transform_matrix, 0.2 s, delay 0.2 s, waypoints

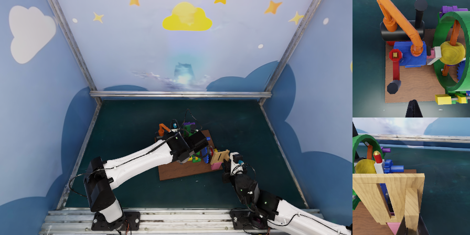R 219 -189 138, 94 18 -28, 18 -98 -1, 10. L 247 48 200, 56 9 -82, 16 -99 0, 0. Camera -132 60 879, 64 -2 -77, -1 -100 2
right matrix: 0.273 0.182 0.945 0.219 0.037 -0.983 0.179 -0.189 0.961 -0.014 -0.275 0.138; gripper: 0.010
left matrix: 0.812 0.162 0.561 0.247 0.131 -0.987 0.095 0.048 0.569 -0.003 -0.822 0.200; gripper: 0.000

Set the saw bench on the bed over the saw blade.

right matrix: 0.598 0.230 0.768 0.223 0.127 -0.973 0.192 -0.183 0.791 -0.017 -0.611 0.125; gripper: 0.000
left matrix: 0.810 0.166 0.562 0.247 0.136 -0.986 0.095 0.048 0.570 0.000 -0.822 0.200
